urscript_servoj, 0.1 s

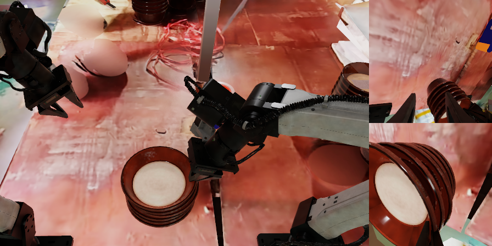R joints 59 70 55 -53 -13 54, 107 -58 142, -1 44 -90, 13 -89 -43, 3. L joints -6 78 76 -75 21 -32, 256 222 200, 16 -39 -91, 37 -83 42, 39. Camera -255 -8 694, 69 -5 -73, -3 -100 4
servoj([1.0276, 1.2170, 0.9646, -0.9294, -0.2309, 0.9431]) # right
rq_move(247) # right
servoj([-0.1022, 1.3654, 1.3203, -1.3090, 0.3748, -0.5561]) # left
rq_move(149) # left

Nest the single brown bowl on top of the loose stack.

servoj([1.0340, 1.2228, 0.9655, -0.9339, -0.2174, 0.9527]) # right
rq_move(255) # right
rq_move(147) # left
